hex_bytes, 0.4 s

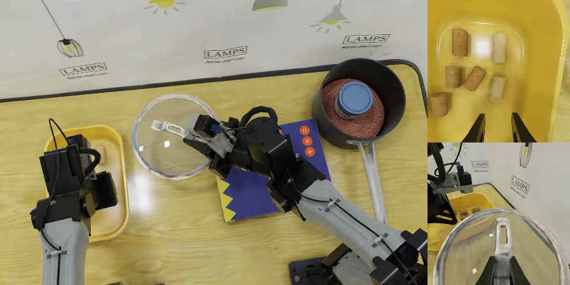R -44 891 232, -86 36 36, 38 0 92, 18. L -238 987 151, 0 95 31, 97 -7 21, 31. Camera 1056, 0 97 24, 100 0 0

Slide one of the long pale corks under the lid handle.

804805800800800800FFF7997CE9AB7FA88DA87AC8
